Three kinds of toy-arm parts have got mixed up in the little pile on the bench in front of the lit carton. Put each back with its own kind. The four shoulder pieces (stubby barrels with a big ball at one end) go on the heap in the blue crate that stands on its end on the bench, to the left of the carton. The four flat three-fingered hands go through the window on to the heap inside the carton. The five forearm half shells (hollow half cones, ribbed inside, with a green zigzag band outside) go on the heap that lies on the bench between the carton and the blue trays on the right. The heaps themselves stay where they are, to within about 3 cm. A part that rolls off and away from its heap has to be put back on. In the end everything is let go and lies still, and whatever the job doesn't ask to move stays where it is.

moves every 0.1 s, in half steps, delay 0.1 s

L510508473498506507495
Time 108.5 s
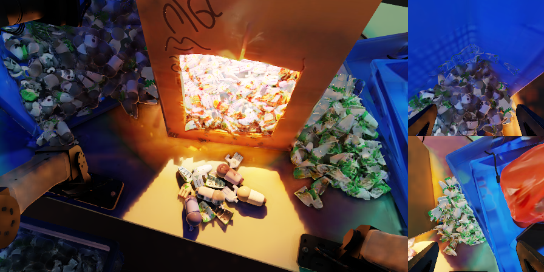C564 R607602326512588547597501474092 L436600376523555581597496475092

L522518446494510515495
L528520425494514521491
L516502446501510516491
L511504450502508518491
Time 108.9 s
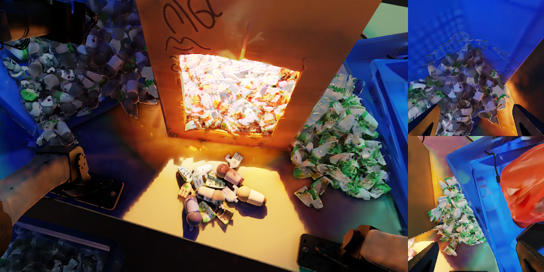C564 R607602326512588547597501474092 L441603367526560576595500468082

L516514442498510520491
L523522429495514523491
L508508453501506516491
L504506456501504516491
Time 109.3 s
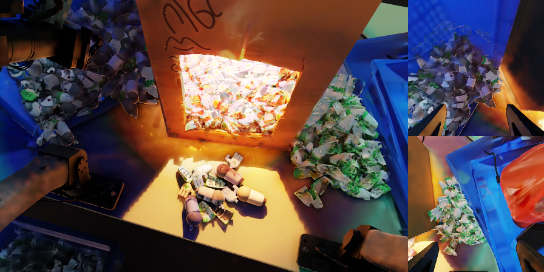C564 R607602326512588547597501474092 L446606356528565571590508457069

L512512447499504517491
L508510461500500513491
L499502471503492509492
L497506467501492510500
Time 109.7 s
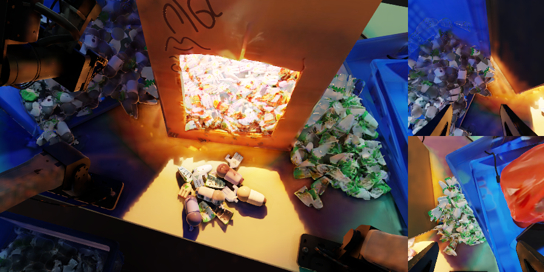C564 R607602326512588547597501474092 L450609347529569566584516447055

L508506460499496511500
L509500463503492508500
L518496466504492505500
L529490467505492503500
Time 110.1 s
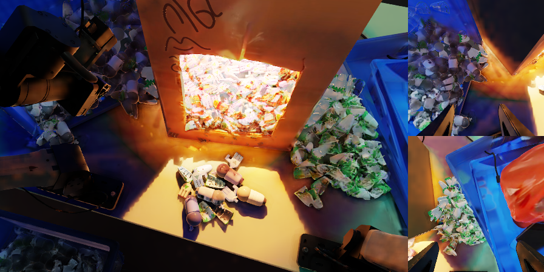C564 R607602326512588547597501474092 L453615336525577559574524437052

L542488467502492499500
L554490465499492498500
L558492464497496497500
L563496462494500500500
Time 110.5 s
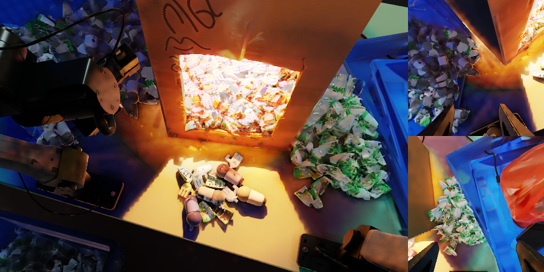C564 R607602326512588547597501474092 L460618328520581555566531431052

L565500461490506501500
L565502461489510504500
L570506458483514506500
L578506455482518508500
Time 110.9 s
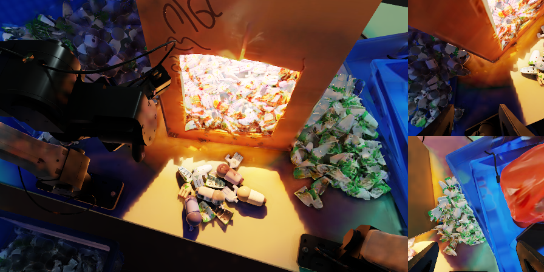C564 R607602326512588547597501474092 L470621322515584552559534427052

L574504456482520508500
L576508458480526511500
L580508456479528511500
L575506460480526511500
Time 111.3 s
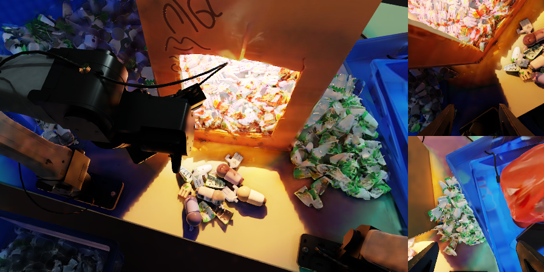C564 R607602326512588547597501474092 L481625316512590543549532419052

L578510461479528511500
L582510462478528510500
L580508467480526509500
L580512467478528510500
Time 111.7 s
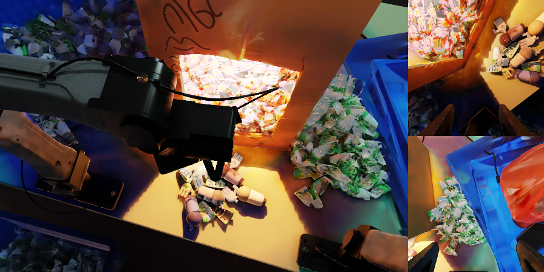C564 R607602326512588547597501474092 L493629310508594533534528410052

L584512468477530508500
L579512471479528507500
L580516469477530508500
L585518470477530506500
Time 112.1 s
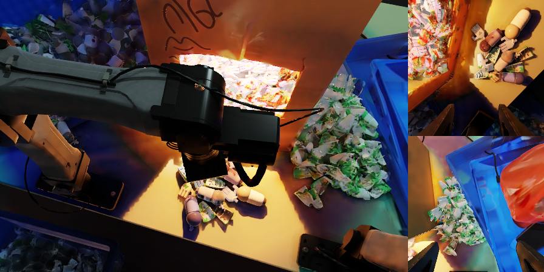C564 R607602326512588547597501474092 L504633305503597523520522404052

L577518472479528505500
L578524474478530503500
L580528473478532503500
L577526477480530503500
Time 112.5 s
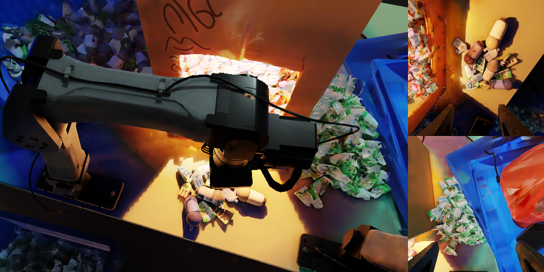C564 R607602326512588547597501474092 L515638301499599514505514401052

L571538478480532503500
L565542480481532500500
L560542484483530499500
L547530489487524498500
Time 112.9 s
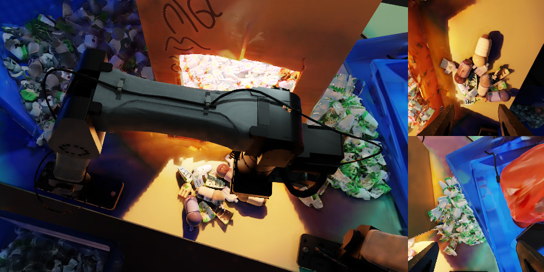C564 R607602326512588547597501474092 L524647298496600506489505401052

L538524494490520495500
L533520497491516492500
L527522499492514494500
L517528501494510500500
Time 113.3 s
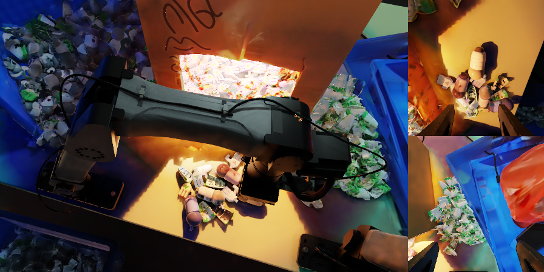C564 R607602326512588547597501474092 L529651296498600503479502402052

L511530501494508502500
L509532501497508503500
L507530502497506503500
L507530502496506501500
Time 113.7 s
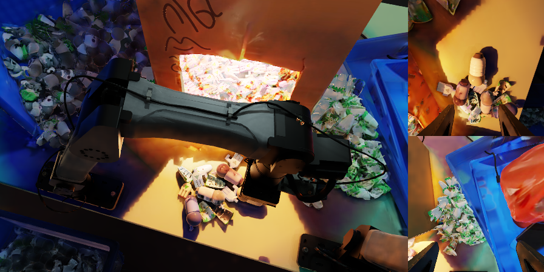C564 R607602326512588547597501474092 L531654296498600502474501403052

L507528502496506501500
L505522503497504503500
L505516503
L505512503
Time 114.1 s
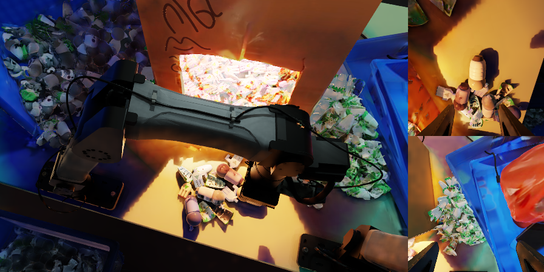C564 R607602326512588547597501474092 L531656296498600502471501404052

L507510502
L507508502
L507506502
L506500500
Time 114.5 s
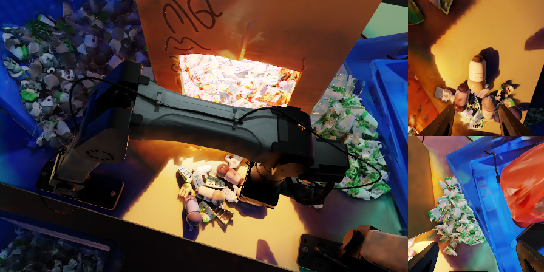C564 R607602326512588547597501474092 L531658296496600502471500404052

L506496500
L506496498
L506496500
L504496501
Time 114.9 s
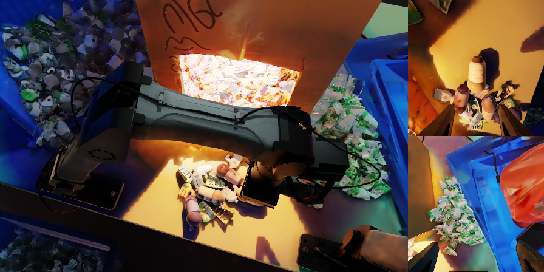C564 R607602326512588547597501474092 L531658296496600501471499404052

L504496501
L504496501
L504496499
hold
hold
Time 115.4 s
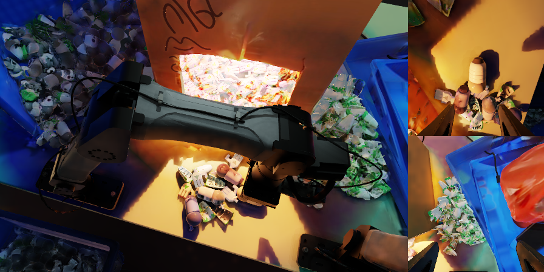C564 R607602326512588547597501474092 L532658296497600500471500404052

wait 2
L498530501
L498560501
L485586501
L471580501500500513500
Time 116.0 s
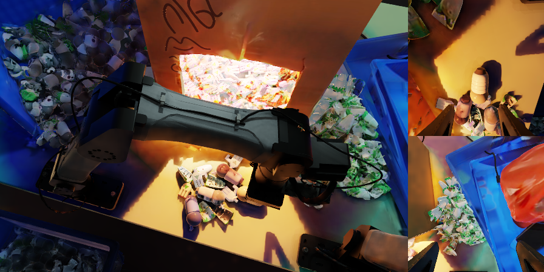C564 R607602326512588547597501474092 L535662296503600500471501404052

L471566501500500513500
L475548500499500509500
L477540501501500508500
L477540501501500508500
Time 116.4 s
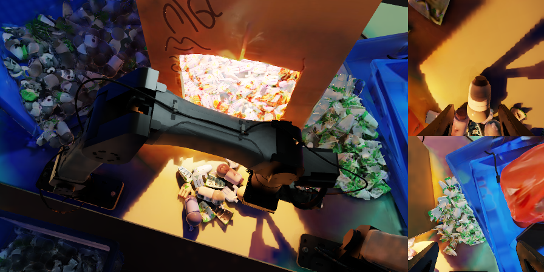C564 R607602326512588547597501474092 L534670296501600500471500404052

L477540501501500508500
L475540502499500511500
L475538500499500511500
L477532501501500508500
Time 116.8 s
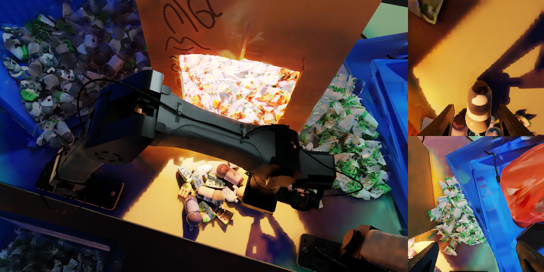C564 R607602326512588547597501474092 L534673296501600500471500404052

L475526502501500508500
L475522502501500508500
L477520501501500508500
L477518501501500508495
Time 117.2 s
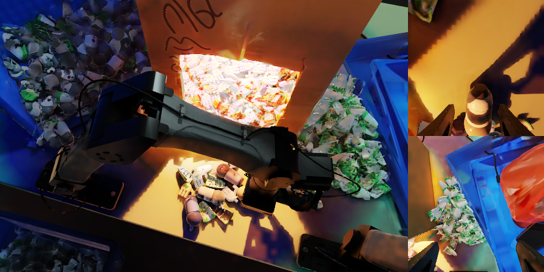C564 R607602326512588547597501474092 L534674296501600500471500404052

L477518501501500508495
L484514501500500506491
L490508501499500504491
L496504499501500502491
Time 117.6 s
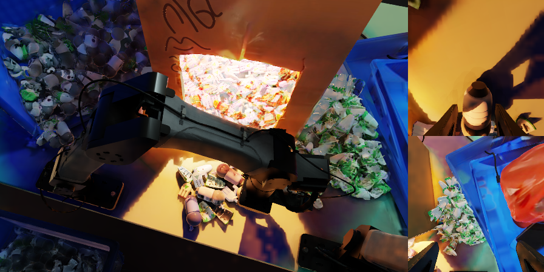C564 R607602326512588547597501474092 L532676296498600500471499404042

L496502501501500502491
L498502501501500502491
L498502501501500502491
L498502501501500502491
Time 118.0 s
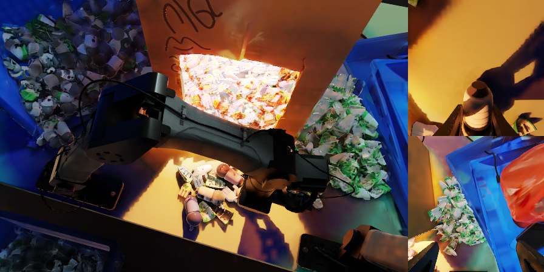C564 R607602326512588547597501474092 L531676296498600500471499404033

L498502501501500502495
L500502500500500500495
L515462499499500492495
L527424499499500484506
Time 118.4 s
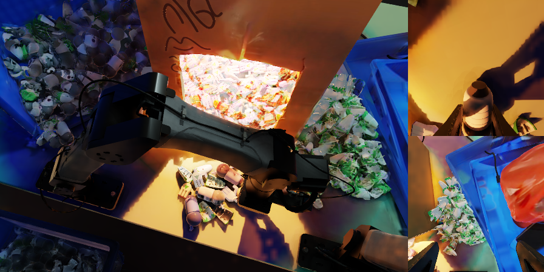C564 R607602326512588547597501474092 L531676296498600500471499404032

L529400499498500482500
L533382497499500477500
L523396499499500484500
L516414499499500485500
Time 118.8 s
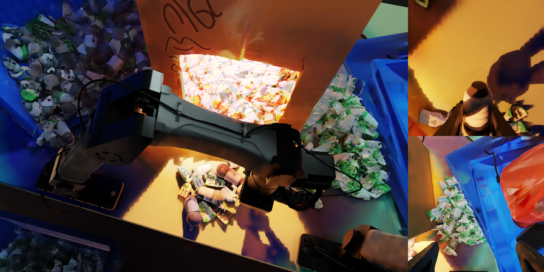C564 R607602326512588547597501474092 L531670296496600500471499404033

L513432500499500490500
L506440500500500494500
L515444499499500490500
L519454500500500487500
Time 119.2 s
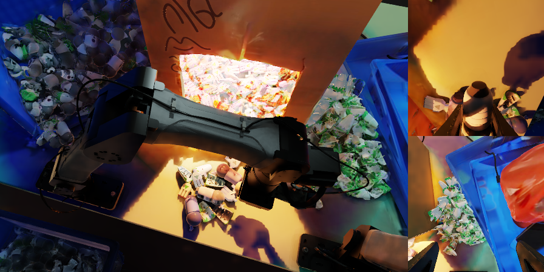C564 R607602326512588547597501474092 L529666296492600500471498404033

L519460500499500485500
L516462499500500487500
L516462499500500487500
L516462499500500487500
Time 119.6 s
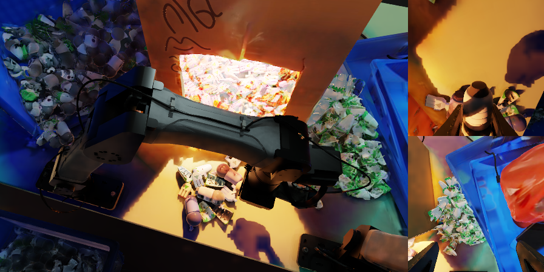C564 R607602326512588547597501474092 L530665296493600500471498404033

L515464499500500487500
L511468501499500490500
L508474499499500492500
L506484500
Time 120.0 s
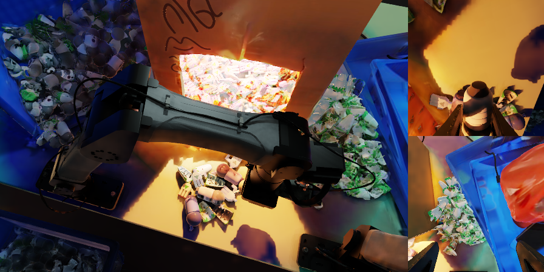C564 R607602326512588547597501474092 L531662296496600500471499404033

L500496500
hold
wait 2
L468498506504490499500
L440494510508480497500
